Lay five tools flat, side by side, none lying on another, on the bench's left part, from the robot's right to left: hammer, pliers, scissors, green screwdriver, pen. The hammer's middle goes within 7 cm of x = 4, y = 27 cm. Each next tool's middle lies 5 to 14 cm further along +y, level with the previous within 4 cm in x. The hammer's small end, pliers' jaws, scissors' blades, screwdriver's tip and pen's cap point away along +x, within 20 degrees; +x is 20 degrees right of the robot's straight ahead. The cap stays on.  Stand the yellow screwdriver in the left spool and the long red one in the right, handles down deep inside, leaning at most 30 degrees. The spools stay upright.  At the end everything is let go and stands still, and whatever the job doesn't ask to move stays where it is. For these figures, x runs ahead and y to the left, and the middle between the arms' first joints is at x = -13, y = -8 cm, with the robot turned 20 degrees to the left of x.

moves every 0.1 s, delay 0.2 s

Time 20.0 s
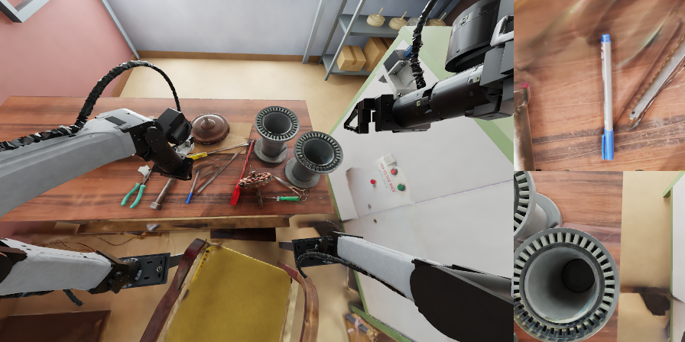C566 R566570317494589545600502509093 L441626304500600500598500481036

L500504500497497501500
L501504501497497500500
L501504502498497500500
L501503501498498500500
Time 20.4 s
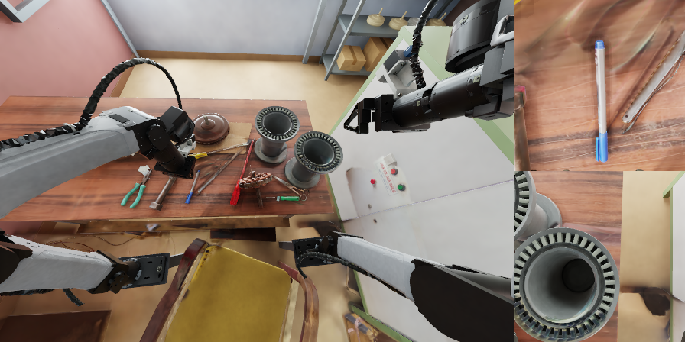C566 R566570317494589545600502509093 L442625304500600500598500483036

L501502500
hold
hold
hold
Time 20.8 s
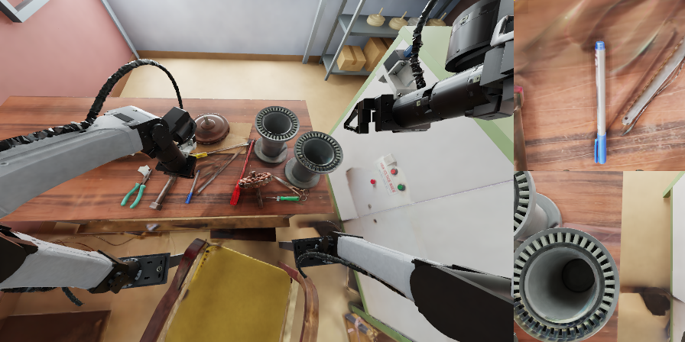C566 R566570317494589545600502509093 L443626304499600498599500484036

hold
L503511507503500499490
L506523514506499497490
L506539514505499498495
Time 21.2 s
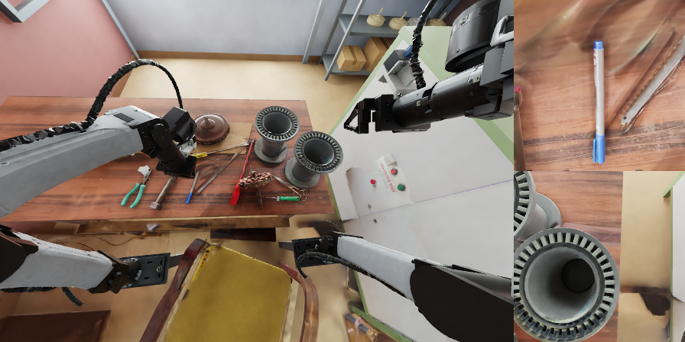C566 R566570317494589545600502509093 L443626304500600498599500484034

L504551510503499499500
L501547505
L500537502502500499500
L499524500501500500500
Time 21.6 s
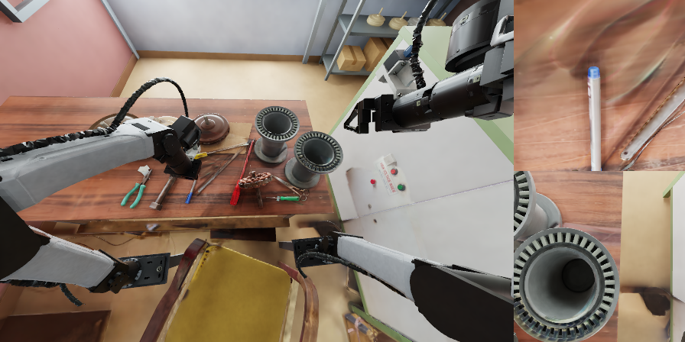C566 R566570317494589545600502509093 L444638306500600499599500485027

L498518498500500500500
L497514496
L497510495
L497507497
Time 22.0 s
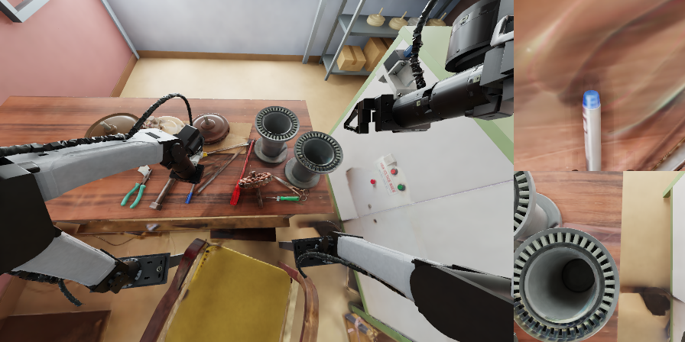C566 R566570317494589545600502509093 L444645306500600499599500485027

L498505498
L498505497
L497506497
L498505497
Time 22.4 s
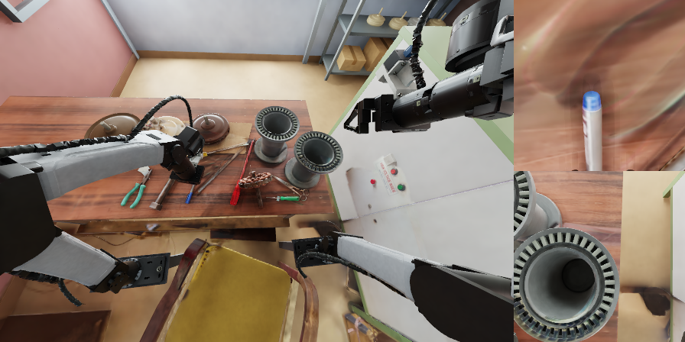C566 R566570317494589545600502509093 L443646305500600499599500485027

L498503499
hold
hold
L499500500500500501473
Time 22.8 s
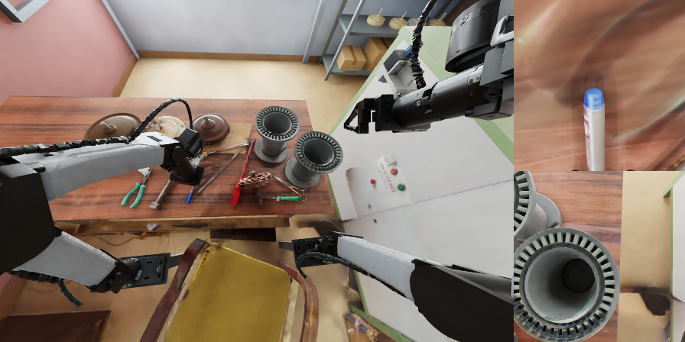C566 R566570317494589545600502509093 L443647305500600498599500485027

L499500499500500501473
L496494497498499502490
L493488493497498503493
L485474492497490503493
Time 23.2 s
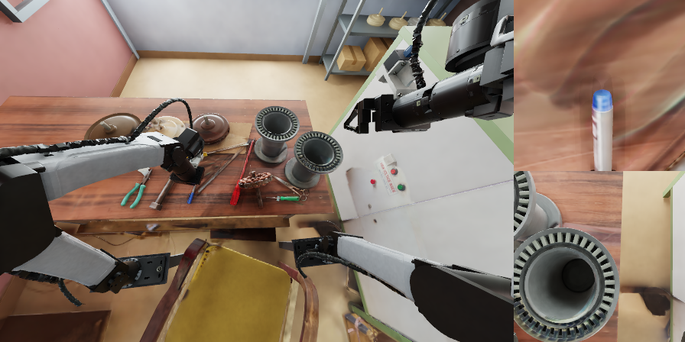C566 R566570317494589545600502509093 L444647305501600499599499485008

L478459492498483503493
L460446497504465501493
L448437505511451500493
L432448506512440501493
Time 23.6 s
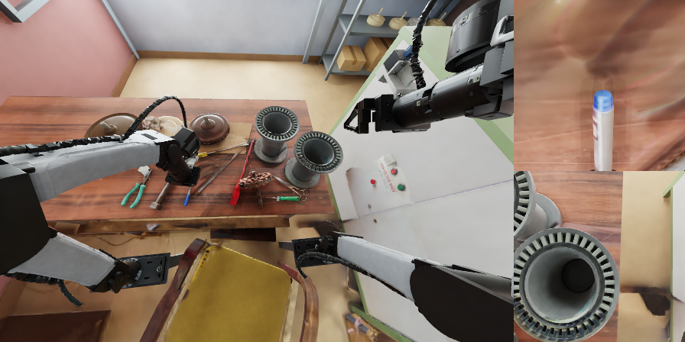C566 R566570317494589545600502509093 L439643302499600494600501495008

L423467501510434501493
L418488494504432502493
L418496492503432502493
L419496493503432502493
